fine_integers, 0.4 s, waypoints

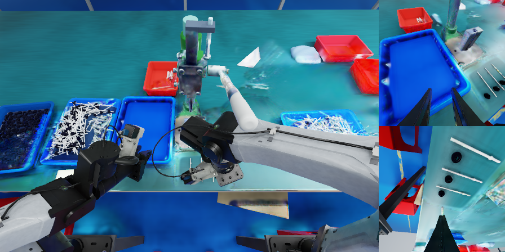R 207 -102 60, 7 -19 -98, 95 32 0, 2. L 262 143 77, 70 -37 -60, -43 -90 6, 38. Camera 51 1 580, 51 0 -86, 0 -100 0
20680,-10150,5988,17270,24125,-1790,169,26169,14274,7713,25559,-5361,12467,3762

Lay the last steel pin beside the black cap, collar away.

20647,735,5864,5307,27996,-317,0,23697,20860,10924,26310,-6931,11022,4280
